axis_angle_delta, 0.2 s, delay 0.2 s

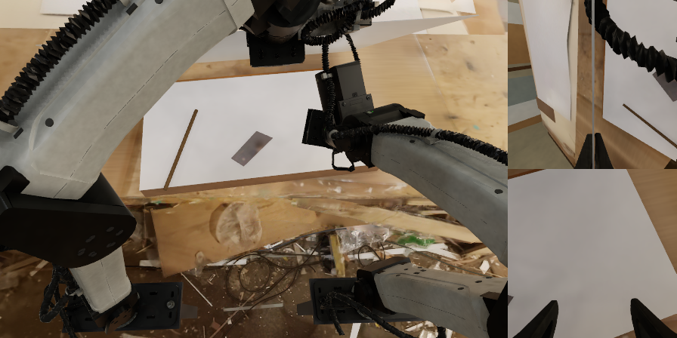R 324 -181 108, 58 -12 -80, -21 -98 0, 68. L 337 -39 338, 68 -1 -73, -73 -7 -68, 3. Camera -26 -1 617, 46 -3 -89, -3 -100 2

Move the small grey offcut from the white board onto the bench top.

right position: -0.8 5.7 -0.5; rotation: -0.12 -0.18 -0.98 17.2
left rotation: -0.78 -0.62 -0.08 0.1; gripper: 0.0
